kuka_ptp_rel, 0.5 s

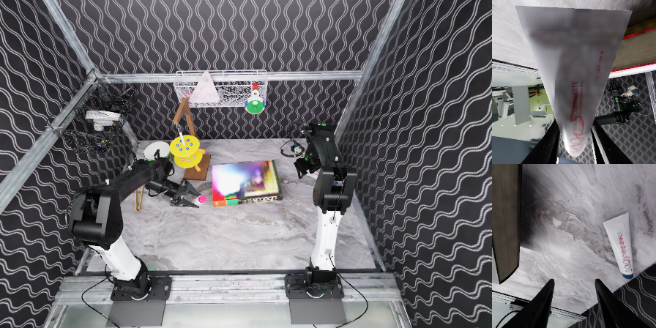R joints -4 129 121 -85 -1 -32, 422 -333 112, -5 2 -100, 46 -89 -4, 58. L joints -8 102 71 -67 62 -72, 270 119 152, -19 -86 -48, 95 -29 15, 37. Camera -126 -70 867, 63 0 -78, -1 -100 -1

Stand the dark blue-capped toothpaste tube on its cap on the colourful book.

R: PTP_REL {A1 -5.55, A2 8.15, A3 9.55, A4 0.78, A5 6.04, A6 -17.83}
R: GRIP(58.3)
L: GRIP(0.0)
